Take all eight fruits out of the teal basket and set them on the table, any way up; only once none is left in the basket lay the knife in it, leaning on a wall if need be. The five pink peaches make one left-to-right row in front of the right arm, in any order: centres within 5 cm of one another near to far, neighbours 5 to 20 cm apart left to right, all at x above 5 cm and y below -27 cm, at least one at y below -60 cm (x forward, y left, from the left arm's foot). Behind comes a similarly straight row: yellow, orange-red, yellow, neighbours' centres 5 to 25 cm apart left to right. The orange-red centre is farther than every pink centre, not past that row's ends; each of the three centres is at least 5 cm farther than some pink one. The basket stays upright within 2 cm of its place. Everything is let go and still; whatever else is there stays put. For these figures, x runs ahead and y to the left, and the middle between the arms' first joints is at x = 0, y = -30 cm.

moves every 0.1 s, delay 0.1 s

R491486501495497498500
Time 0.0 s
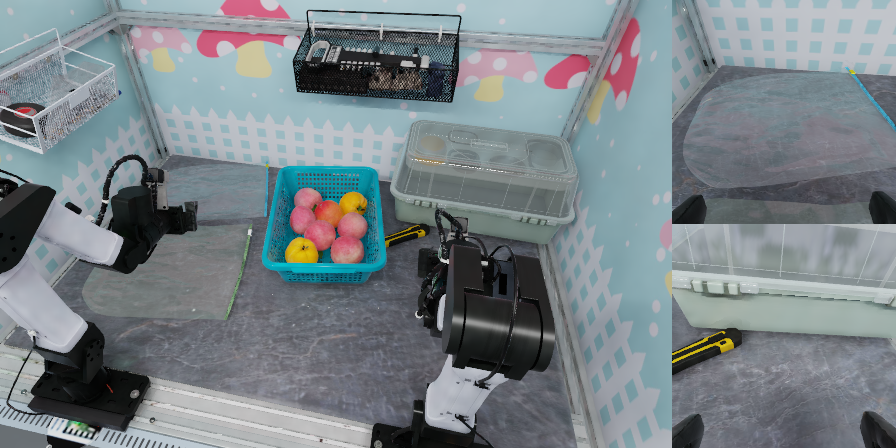C544 R564658403529533590596488474094 L406655439504531595600501496094

R481473502490495497500
R471462505486491494500
R468463505482490492500
R468485499474490491495
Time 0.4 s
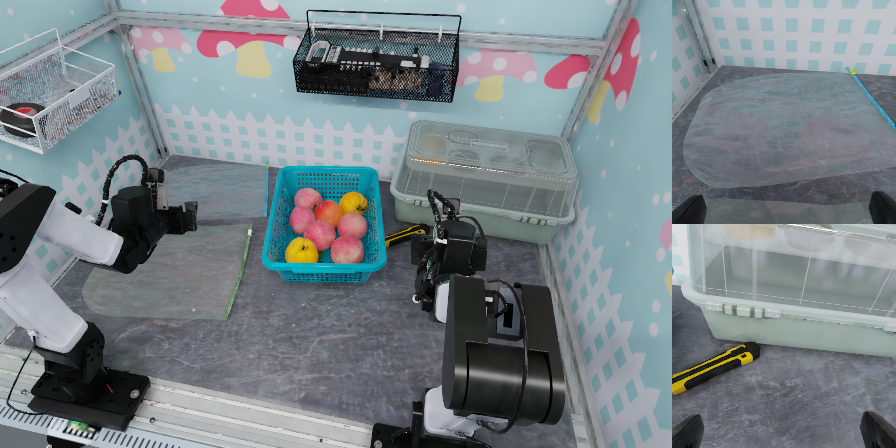C544 R554642407521537591597482485093 L406655439504531595600501496094

R467501493468490491495
R466505491468490490495
R466502491470490490500
R466504492471490489500
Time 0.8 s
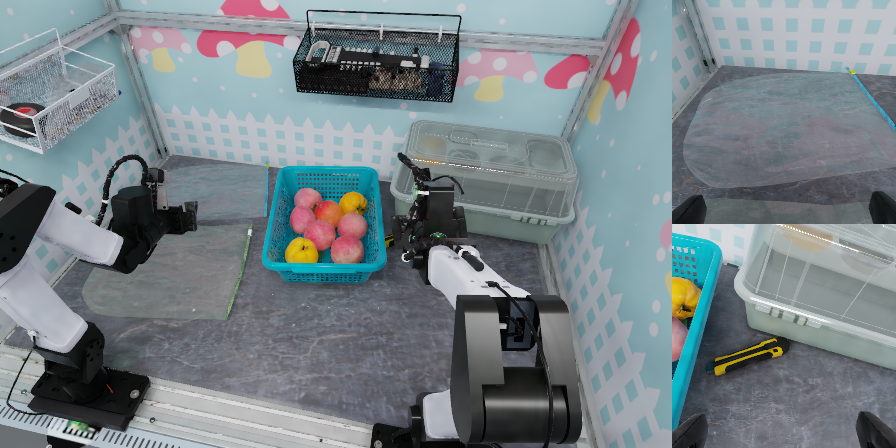C544 R543639408514554583596474501088 L406655439504531595600501496094

R467506492471490489500
R466507492472490488500
R467506492473490488500
R466506492474490488500
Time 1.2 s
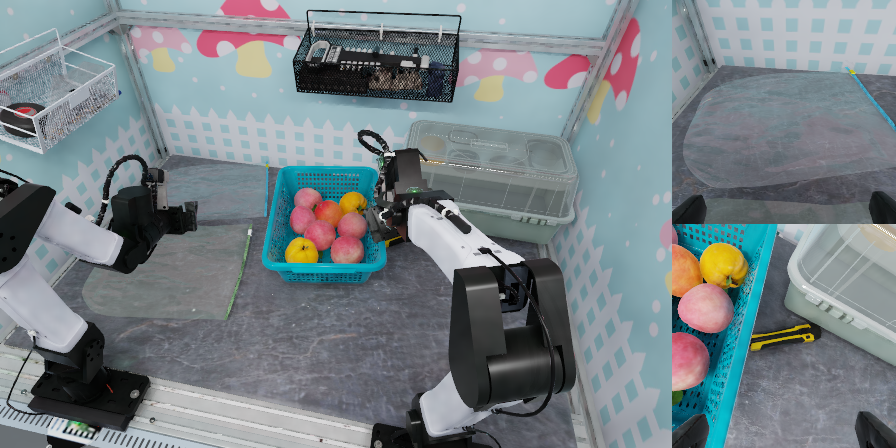C544 R528638410510574567592467522088 L406655439504531595600501496094

R467506491474490488500
R467506491474489488500
R467505491474489488500
R469506490476490489500
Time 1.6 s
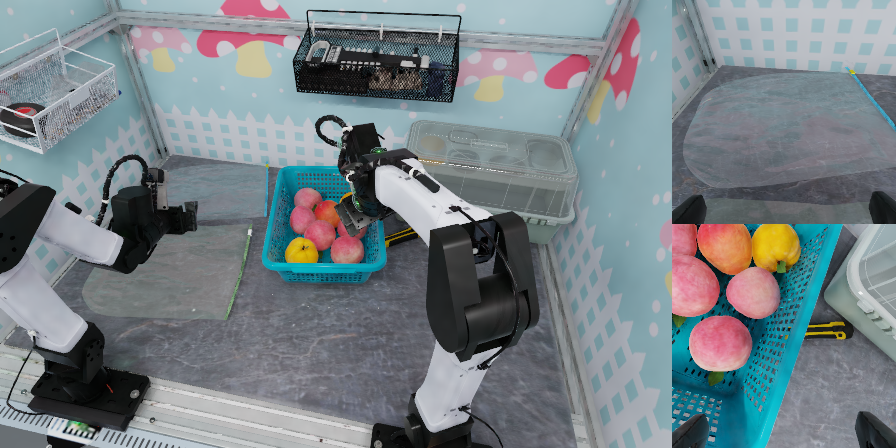C544 R516638411510585552586466539088 L406655439504531595600501496094

R473506489478491489500
R480506487480492490500
R491505487485495492500
R494505488487496493500
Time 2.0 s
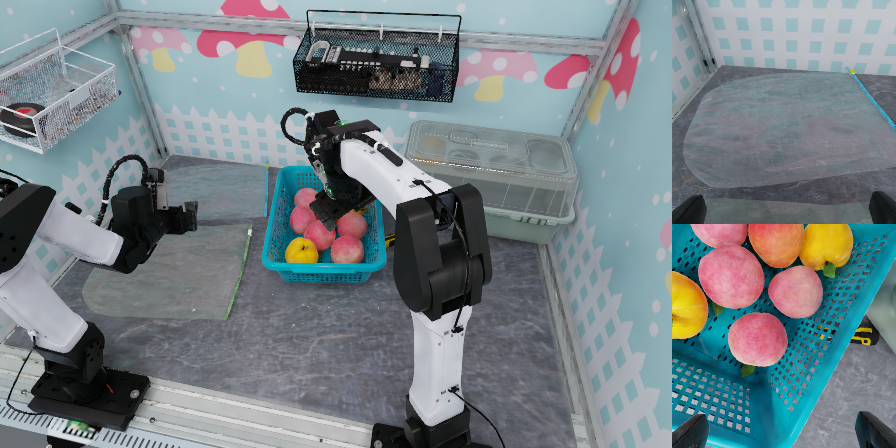C544 R506639412512591539580468551088 L406655439504531595600501496094

R494505490489496494500
R491505494490495495500
R490506494491495495500
R492505494491495495500
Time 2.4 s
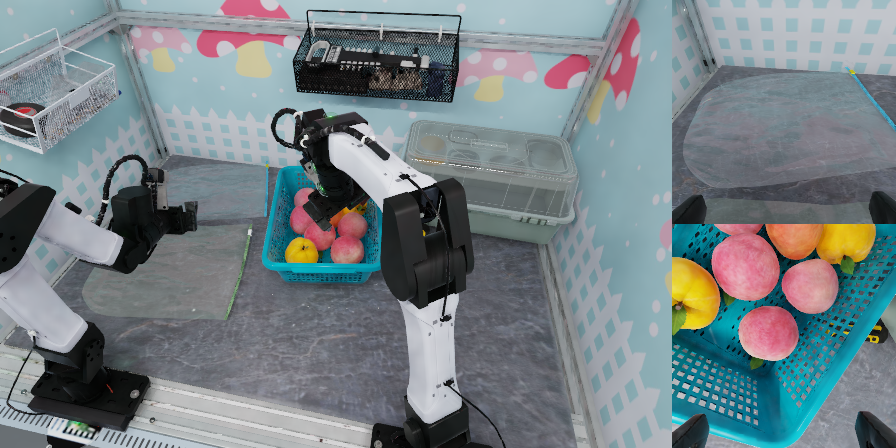C544 R504641411514594532577469556088 L406655439504531595600501496094

R492504495492496496500
R493504495492496496500
R493504494492496496500
R495504493493496497500
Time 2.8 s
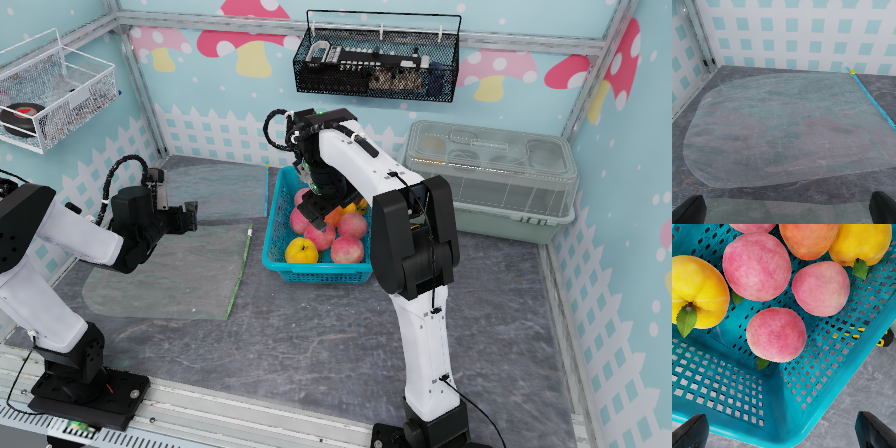C544 R501641412516595528575470559088 L406655439504531595600501496094

R497503493494497497500
R499503492495498498500
R499502494496498498500
R499502494496498498500
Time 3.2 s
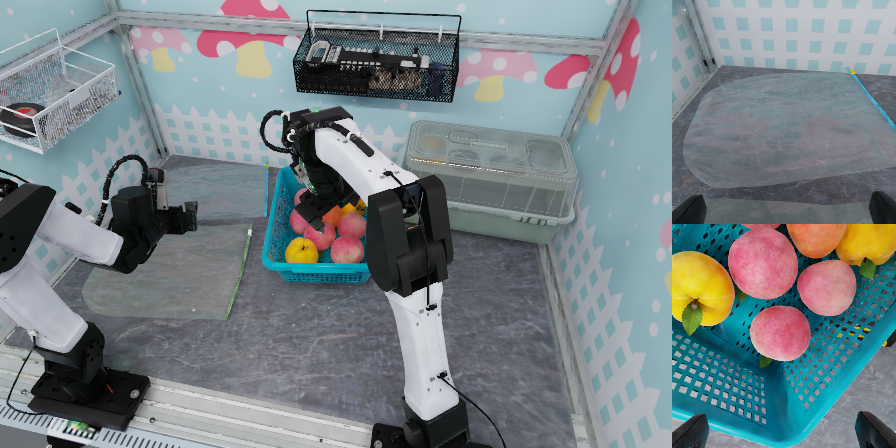C544 R501642411516595527574471560088 L406655439504531595600501496094

R499502495497498499500
R499502496497498499500
R499502497
R500501498
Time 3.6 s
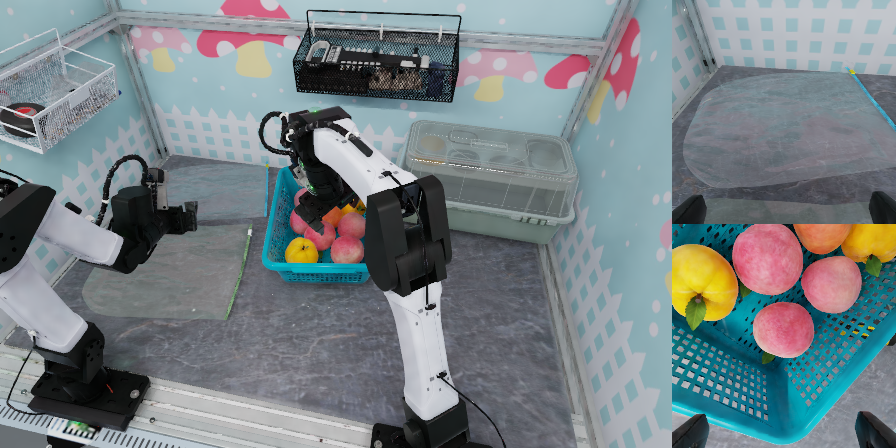C544 R501642410517596524573471562088 L406655439504531595600501496094

hold
hold
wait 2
R504513505501501501506
R507527509500501501506
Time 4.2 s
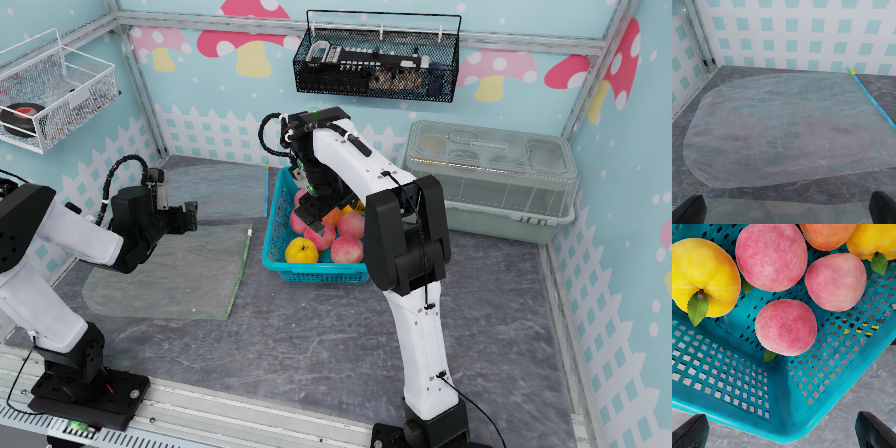C544 R500643410517596524573472563089 L406655439504531595600501496094

R510537511
R511540514501502502500
R511542518502503503500
R509543519503503503500
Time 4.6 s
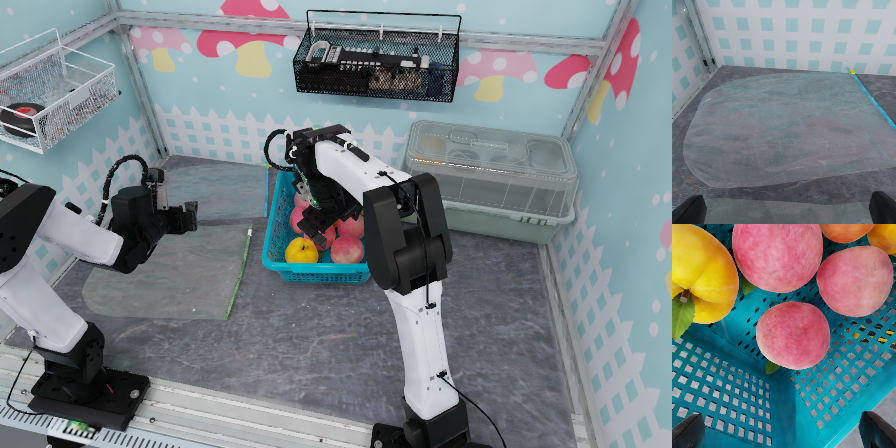C544 R503654411517596521573474563092 L406655439504531595600501496094

R507543519503503503500
R506541517503502502500
R507535516503502502500
R507530514502501502500
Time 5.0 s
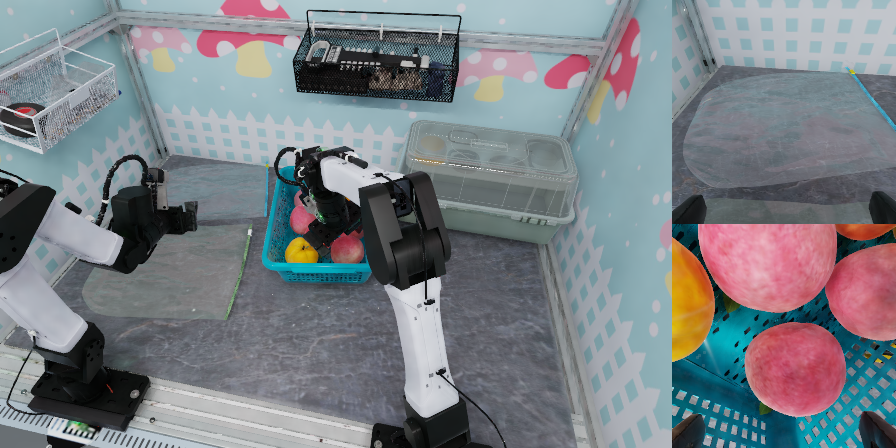C544 R504667414516596521574474562092 L406655439504531595600501496094

R506522511
R506519509
R507518506
R507517505
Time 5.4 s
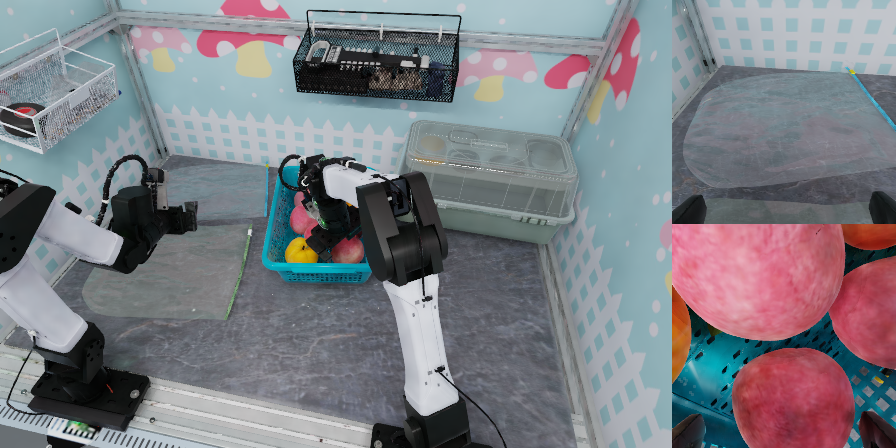C544 R504671417515596523574474562092 L406655439504531595600501496094

R508518503
R508517503
R508517503
R508516503
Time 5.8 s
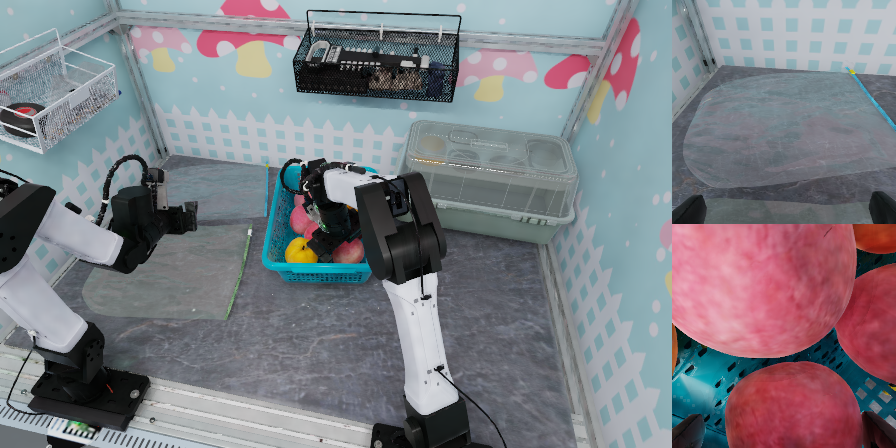C544 R505675418515596523574474562092 L406655439504531595600501496094

R508513502
R508511500
R507509500500502500495
R507509499500502500495
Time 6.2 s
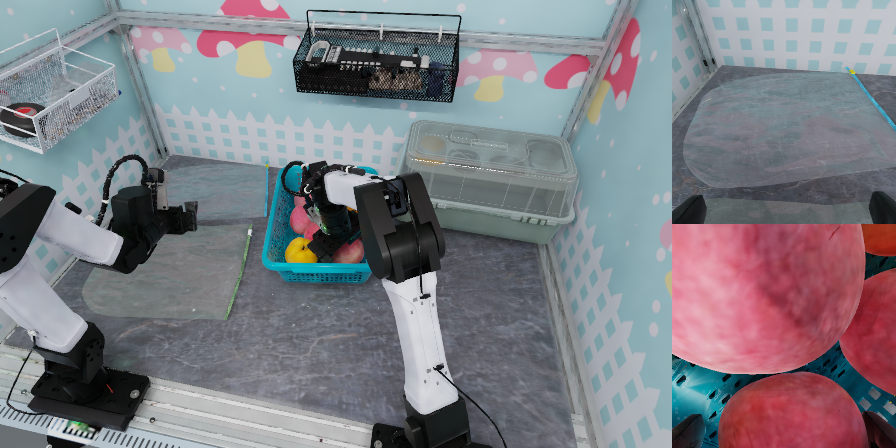C544 R505676419515596523574474562091 L406655439504531595600501496094

R507508499500502500494
R507507499499502500494
R507506500499502500494
R507506500500502500494
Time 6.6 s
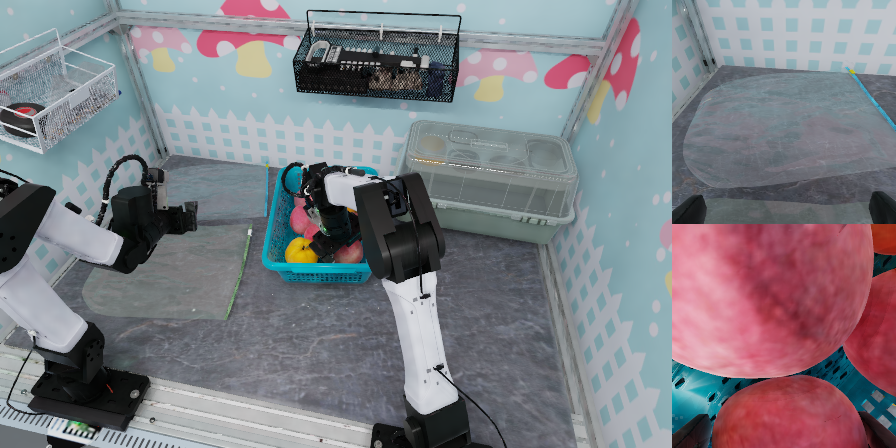C544 R505677419515596523574474562083 L406655439504531595600501496094

R506506499500502499494
R504505499499501499494
R501501500500501500494
R501501500500500500494
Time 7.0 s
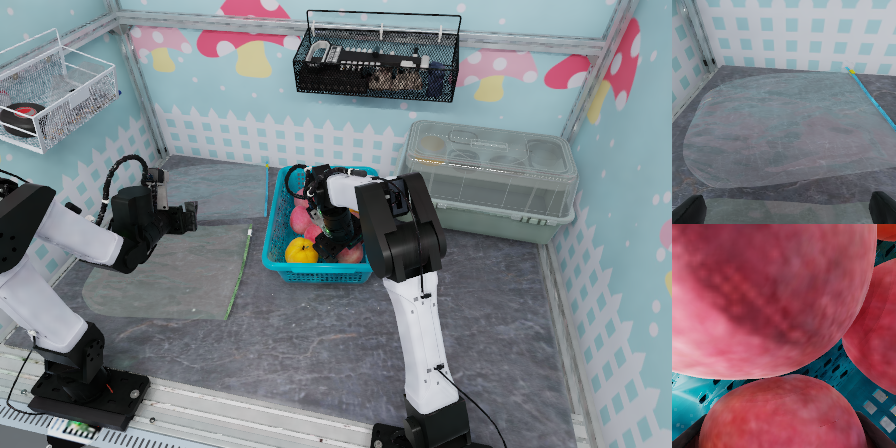C544 R507678418515596523575474561077 L406655439504531595600501496094

R501500500500500500495
R501500500500500500495
R500500500500500500507
hold
R500481500
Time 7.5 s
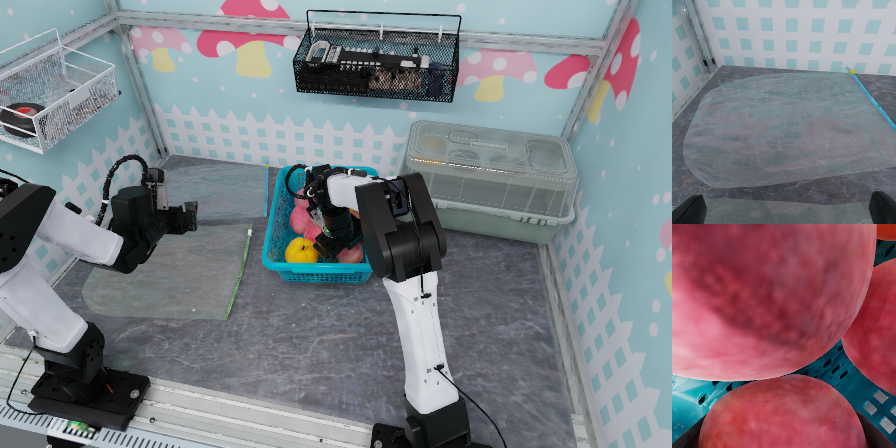C544 R507678418515596523575474561076 L406655439504531595600501496094

R500461500
R500438500500504500500
R500420501501508501500
R508415491501513500500
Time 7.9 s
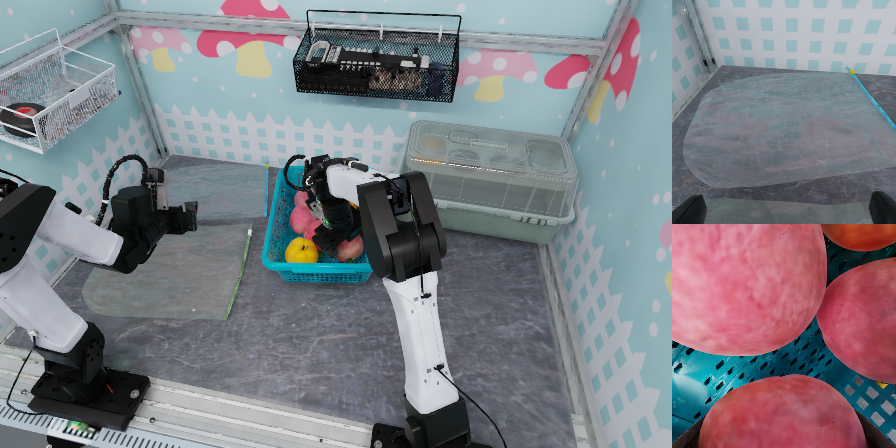C544 R506666421515596523576474560076 L406655439504531595600501496094

R518418479499517499500
R530440465497518498500
R538453459497518498500
R541462457499517498500
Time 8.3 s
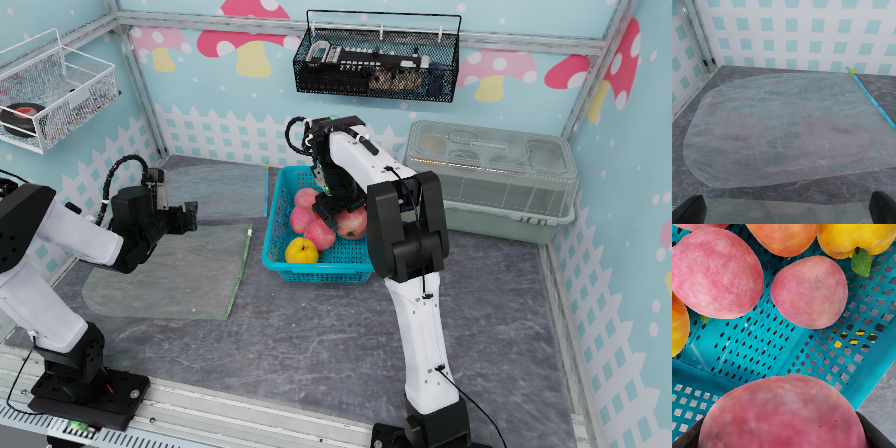C544 R510649417517597520584475548076 L406655439504531595600501496094

R531470468500512498500
R529479471501511498500
R529486471502511499500
R535490466502513499500
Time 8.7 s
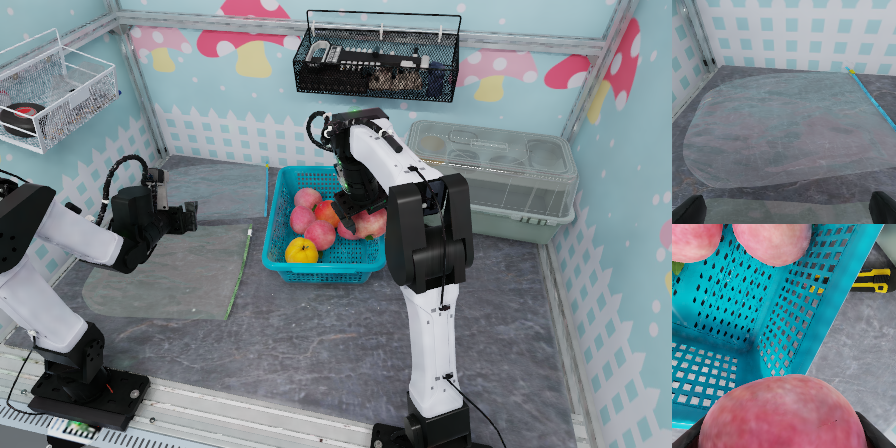C544 R520646406520597513589476539076 L406655439504531595600501496094

R528485477505511499500
R527485481507511500500
R527489480507511499500
R533495473505513499500
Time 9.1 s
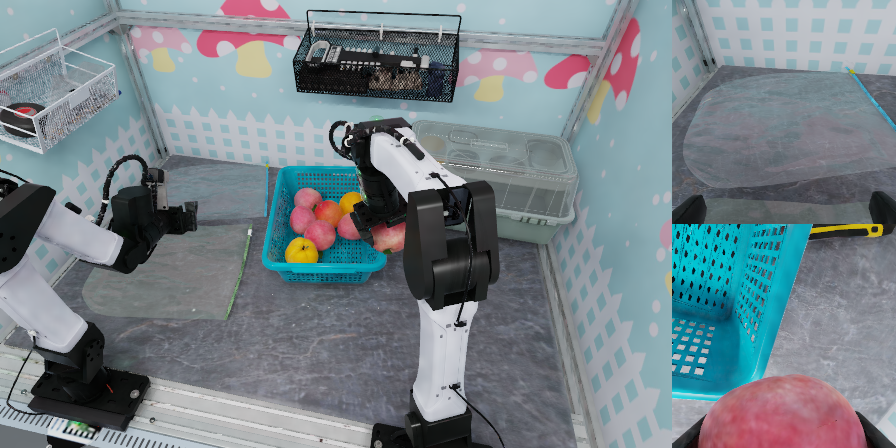C544 R530646398522597511593476529076 L406655439504531595600501496094

R526492480505511499500
R526492481506511499500
R527494480506511499500
R533497473505513498500
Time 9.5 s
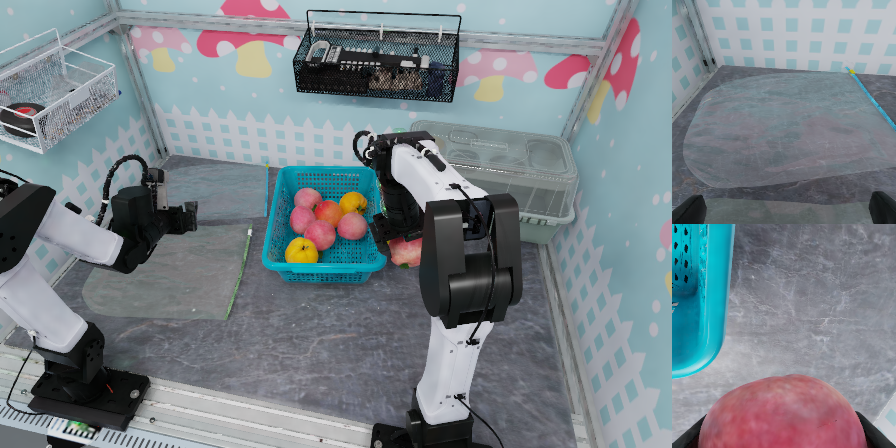C544 R539648390523597508595476518076 L406655439504531595600501496094

R527494480505510498500
R526493481506510498500
R527496480505510498500
R533498474504512498500
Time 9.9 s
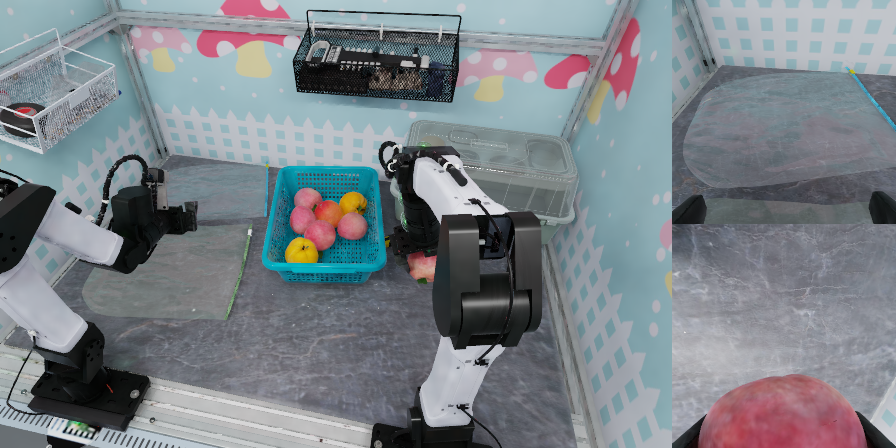C544 R548650382524597506597476507076 L406655439504531595600501496094

R526496480505510498500
R525496481505509498500
R526498479505509498500
R532500474504511498500
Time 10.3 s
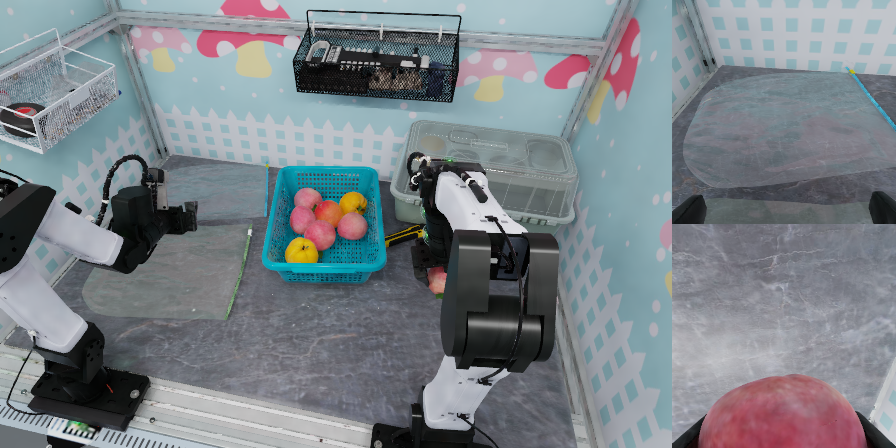C544 R557652375525597504597475494076 L406655439504531595600501496094

R525498480503508498500
R524500481503506498500
R525503481503506498500
R530507474503508498500
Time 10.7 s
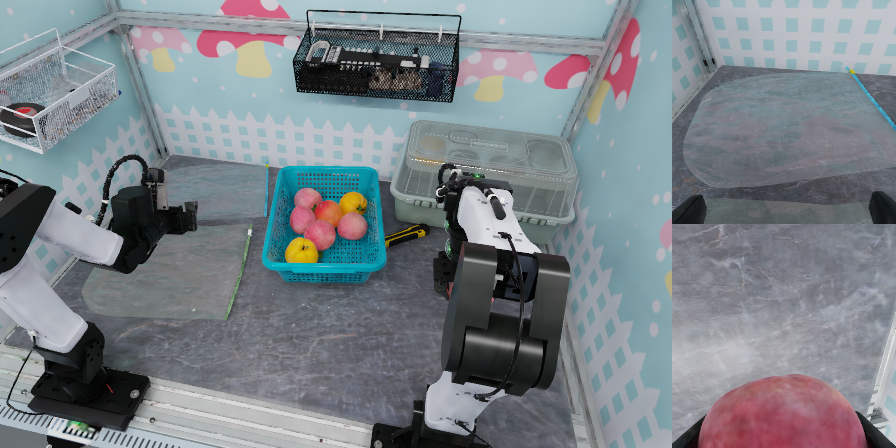C544 R566654367525597500595475482076 L406655439504531595600501496094

R523503482503506498500
R521506485504505498500
R522511486504505498500
R527517480503508498500
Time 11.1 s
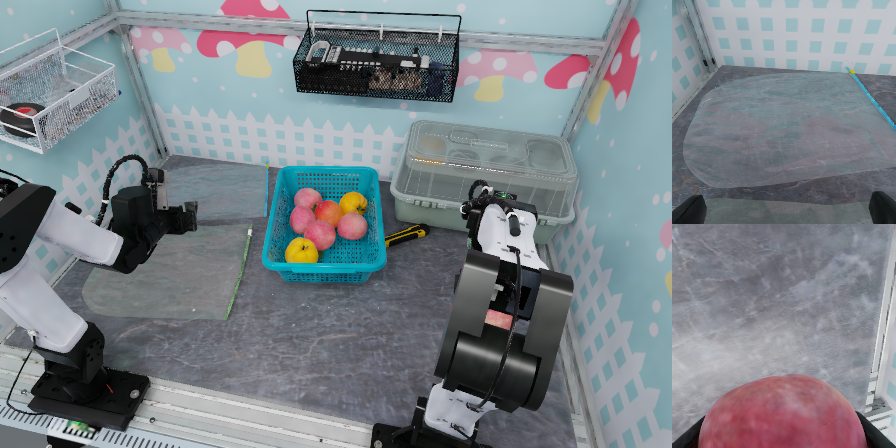C544 R574659359525597497593475472076 L406655439504531595600501496094

R521510486503505498500
R518514492504504497500
R515517496505504497500
R515522494504505497500
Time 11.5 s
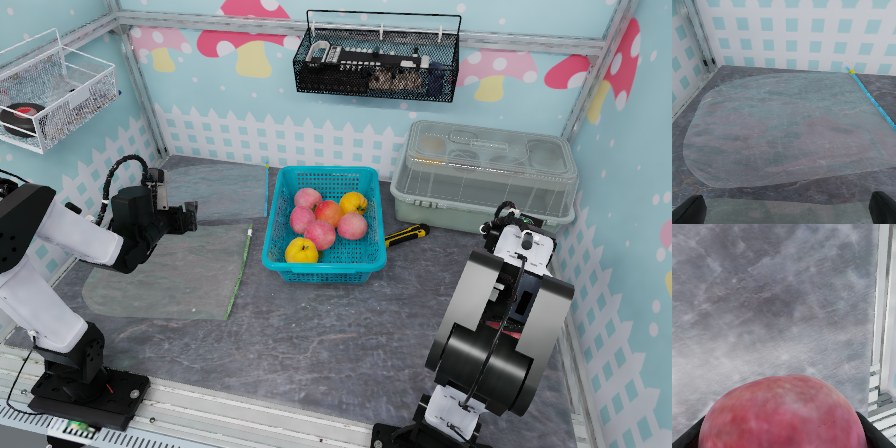C544 R580666353525597495590475464076 L406655439504531595600501496094

R514519496504505497500
R512513501504503497500
R509510503503501497500
R507508505503500498500
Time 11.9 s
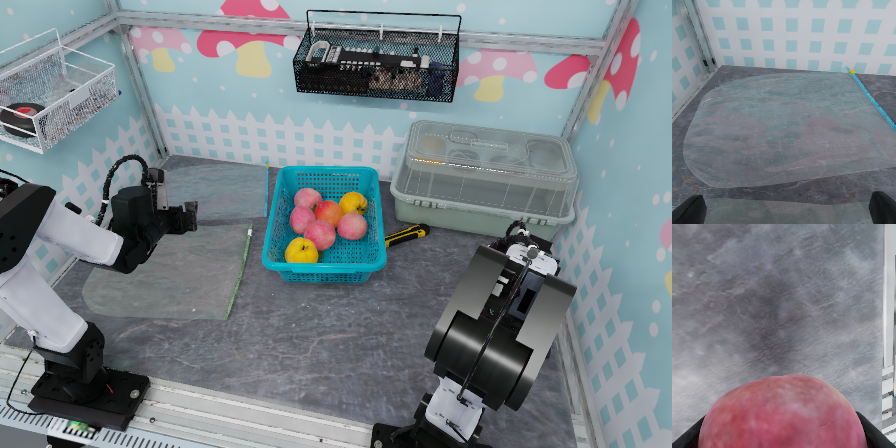C544 R583673351526597495587475458076 L406655439504531595600501496094

R504509504
R504508502
R503507502
R503506502
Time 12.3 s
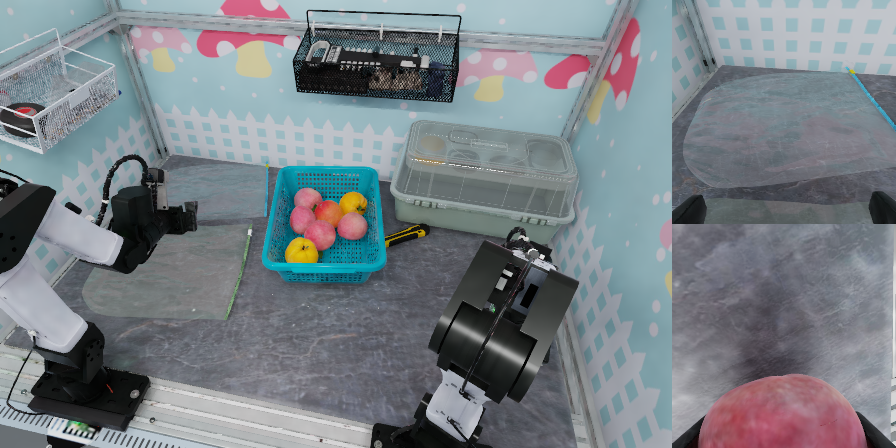C544 R583676350526597495587475458076 L406655439504531595600501496094

R503506502
R502505502
R502502502501499498514
R502499503501499498512
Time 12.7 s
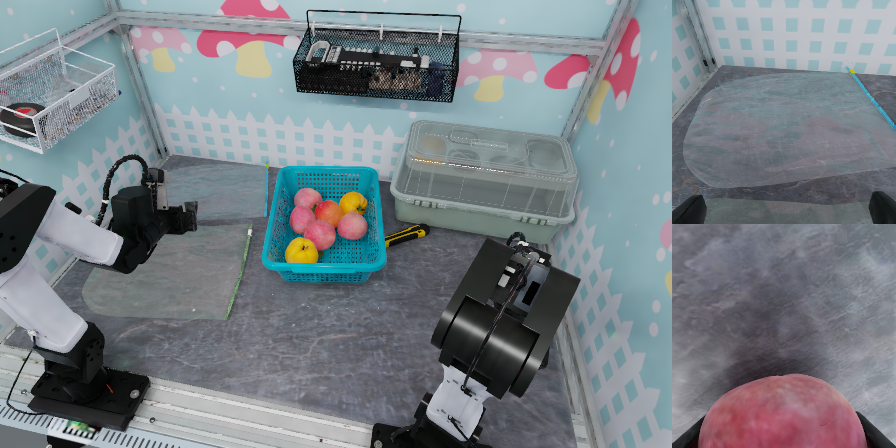C544 R584679350526596495587475458080 L406655439504531595600501496094

R502498502501499499507
R501498502
R501498501
R501498501
R501498501
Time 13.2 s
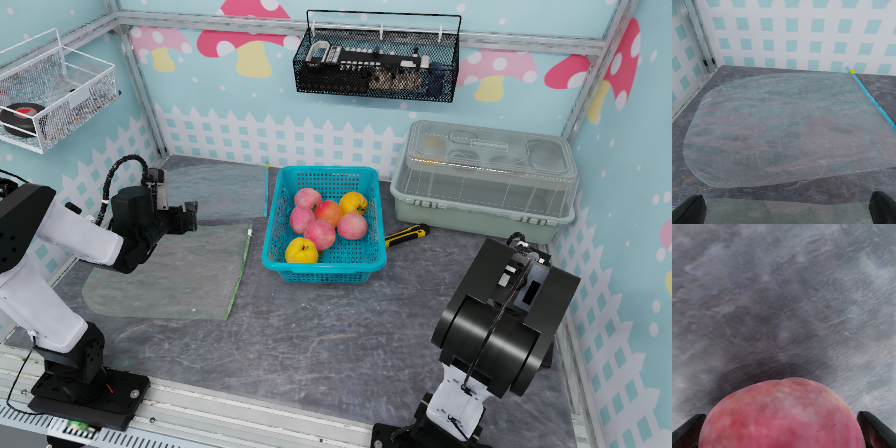C544 R584679351526596496587475458088 L406655439504531595600501496094

R501498501
R501498501
R501498501
R501498501
R501498501
R501498501
R501498501
R500498501
R501498501
hold
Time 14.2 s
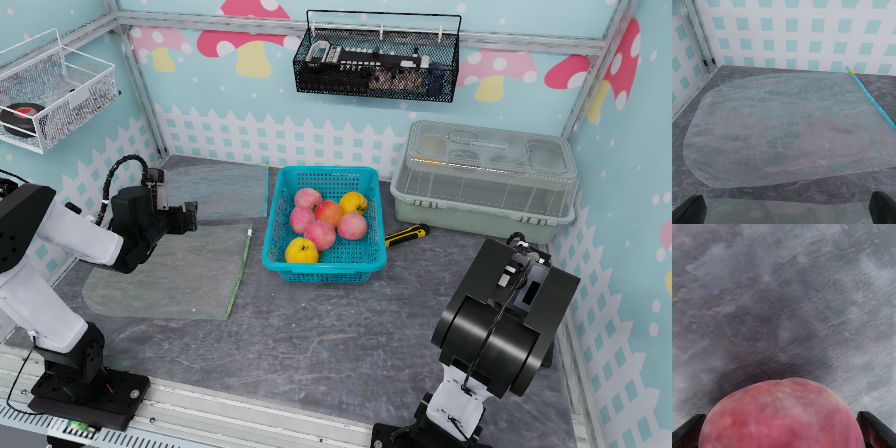C544 R584679351526596496587474458088 L406655439504531595600501496094

hold
hold
R495478501
R491456502
R479442511502499500500
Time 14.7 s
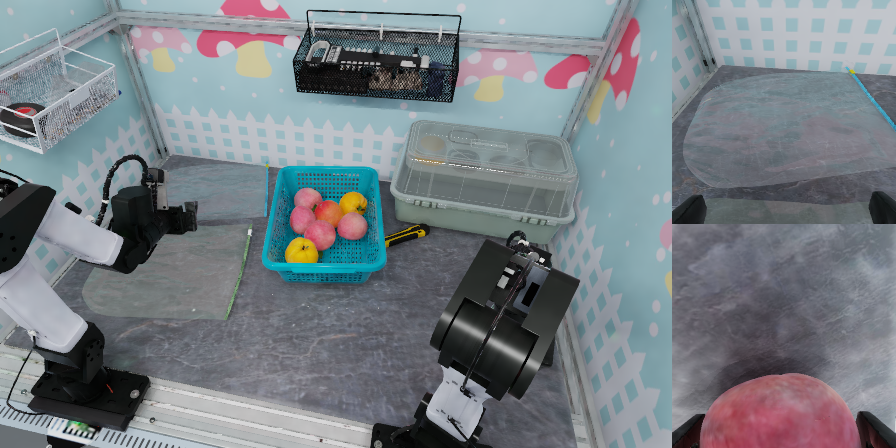C544 R584673352527596497587474458088 L406655439504531595600501496094

R467442516501498503500
R458461514498498506500
R457477510496500508500
R458485509496501508500
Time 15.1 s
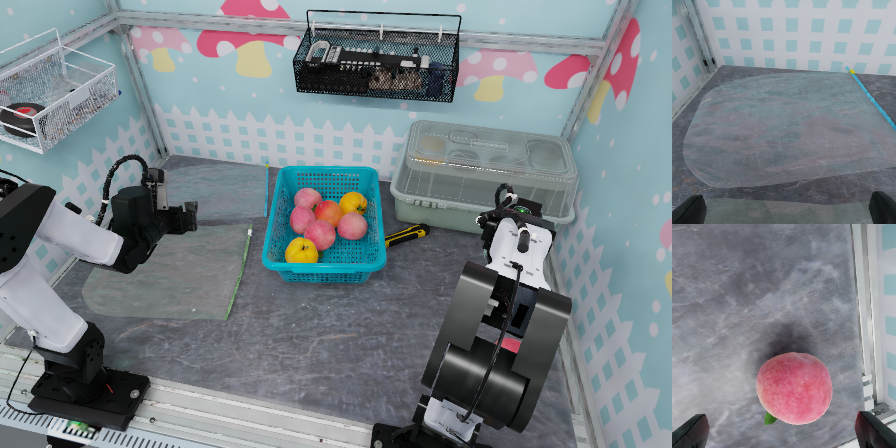C544 R576655361528596506589476462088 L406655439504531595600501496094

R469491505496503506500
R471493509498503505506
R469494513498502505506
R463492520499500505500
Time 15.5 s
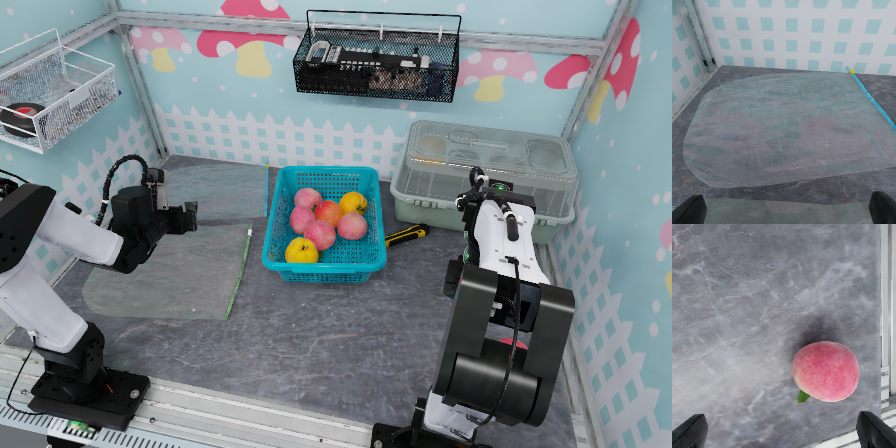C544 R565650366524597506591480465092 L406655439504531595600501496094

R471495516499501504500
R472497516500502504500
R470498517500502504500
R463496523500500505500
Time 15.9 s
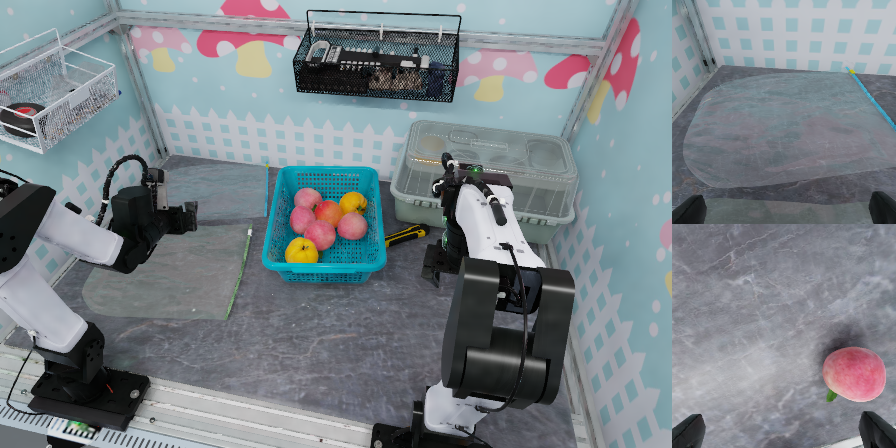C544 R557648372521597508592483466092 L406655439504531595600501496094

R471498518500500504500
R471500517500501504500
R469501518500501504500
R463500524500499504500
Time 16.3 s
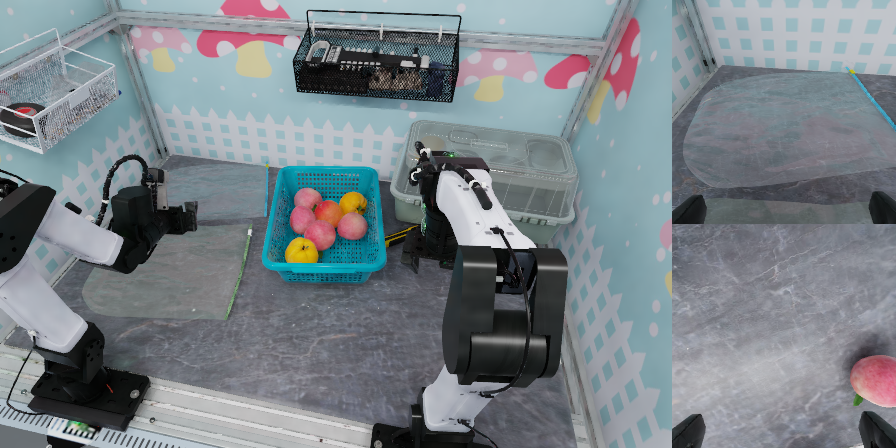C544 R548646378518598511594486468092 L406655439504531595600501496094

R470501520500500503500
R471502519500501503500
R469503520500501503500
R463502525501499504500
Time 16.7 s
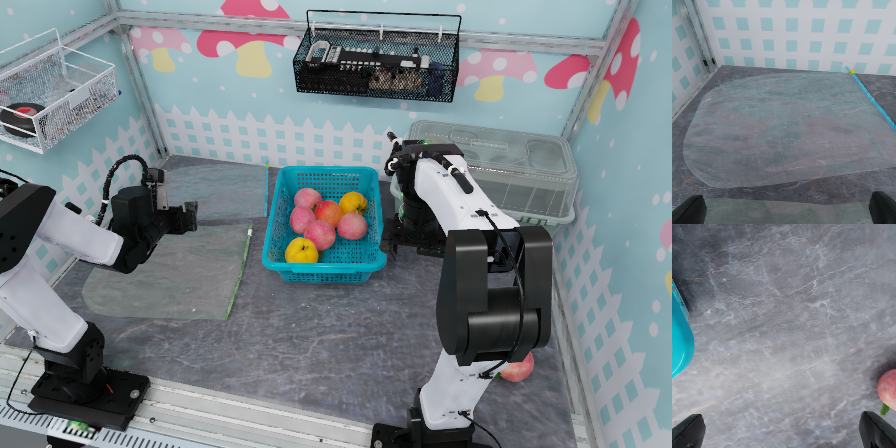C544 R537644387514598515595490471092 L406655439504531595600501496094

R471504519500499503500
R471504519501500503500
R469503522501500503500
R462502527502499503500
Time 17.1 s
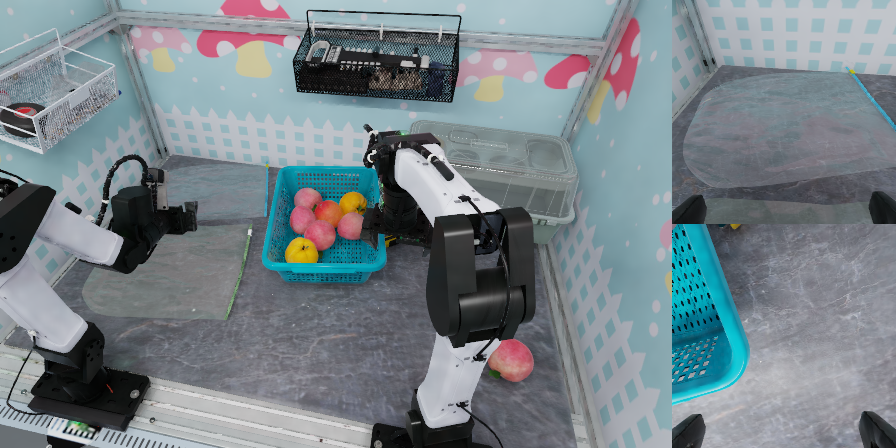C544 R529644393512598517596493473092 L406655439504531595600501496094

R469504521501499503500
R469506520500499503500
R468505522501499503500
R461505528502498503500
